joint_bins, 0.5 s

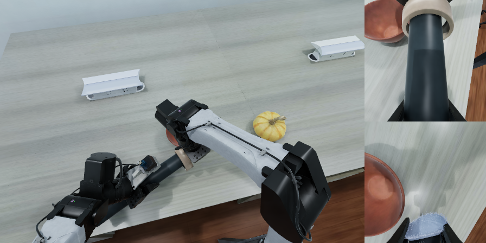R joints 29 111 89 -71 14 98, 327 -112 106, 8 -23 -97, -93 -36 1, 40. L joints -22 78 40 -18 32 36, 264 48 110, 25 -67 -70, -93 -37 1, 45. Camera 101 -12 701, 50 -12 -86, -23 -97 0

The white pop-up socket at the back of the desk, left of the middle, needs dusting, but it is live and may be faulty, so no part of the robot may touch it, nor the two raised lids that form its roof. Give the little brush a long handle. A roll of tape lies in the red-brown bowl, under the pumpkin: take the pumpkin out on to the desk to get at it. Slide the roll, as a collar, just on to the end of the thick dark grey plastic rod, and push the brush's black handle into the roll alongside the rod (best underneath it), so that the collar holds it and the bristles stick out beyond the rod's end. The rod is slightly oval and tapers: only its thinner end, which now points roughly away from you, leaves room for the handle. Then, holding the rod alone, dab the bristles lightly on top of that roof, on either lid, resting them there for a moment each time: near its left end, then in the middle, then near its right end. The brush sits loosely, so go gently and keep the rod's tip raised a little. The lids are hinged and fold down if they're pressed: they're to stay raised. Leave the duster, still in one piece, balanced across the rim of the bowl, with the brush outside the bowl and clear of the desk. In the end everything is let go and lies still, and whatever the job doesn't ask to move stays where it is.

126 127 126 131 122 125 0 128 128 128 128 128 128 0
